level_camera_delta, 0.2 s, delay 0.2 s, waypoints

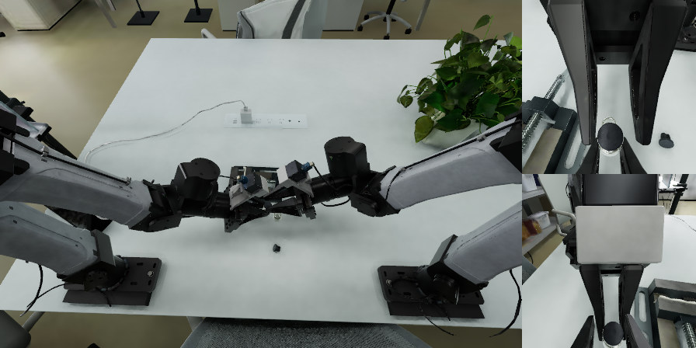R 15 459 229, -95 28 -14, -14 2 99, 29. L -2 494 229, 87 48 12, 14 -1 -99, 20. Camera 563, -1 83 56, 100 1 0

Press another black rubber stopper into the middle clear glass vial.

R499500501501501501501 L499500500499500500487
